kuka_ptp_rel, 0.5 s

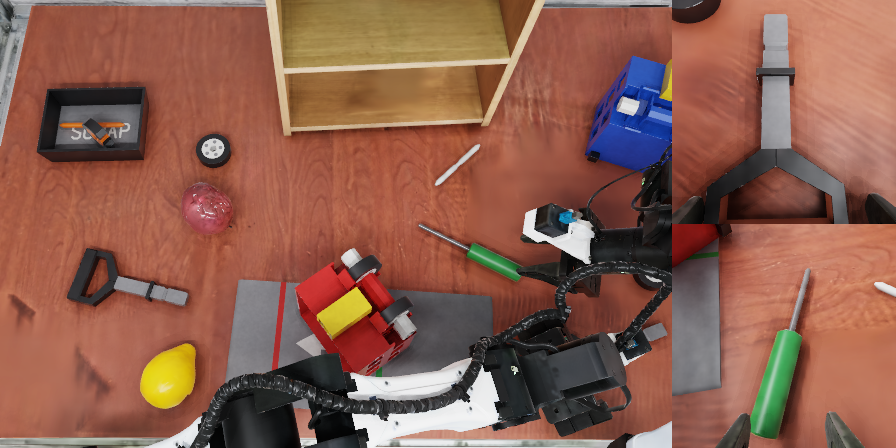R joints -13 102 51 -37 -49 -89, 302 -245 48, 19 74 -65, 97 -24 0, 45. L joints -77 142 106 -13 -4 -5, 154 -299 19, 22 -63 -75, -94 -34 0, 94. Camera 22 22 855, 37 0 -93, 0 -100 0

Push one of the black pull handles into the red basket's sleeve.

R: GRIP(45.5)
L: PTP_REL {A1 0.07, A2 -0.15, A3 -0.11, A4 0.00, A5 0.16, A6 0.02}
L: GRIP(53.5)
